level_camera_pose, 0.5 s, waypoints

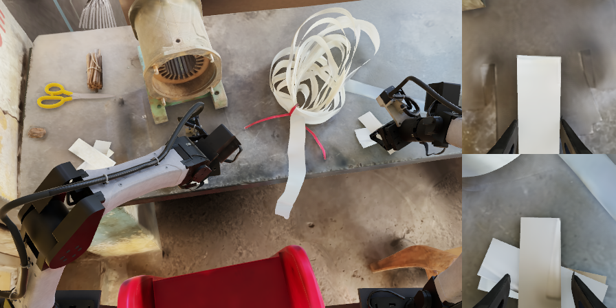R 409 848 451, -29 85 44, 84 1 54, 60. L -82 842 359, -9 89 46, 99 3 15, 42. Camera 866, 0 91 41, 100 0 0
R602712363471585544584501554060 L479710340491589546599503515042

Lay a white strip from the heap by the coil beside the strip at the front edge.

R602712362471586543585502553035 L479710340491588546599503514060
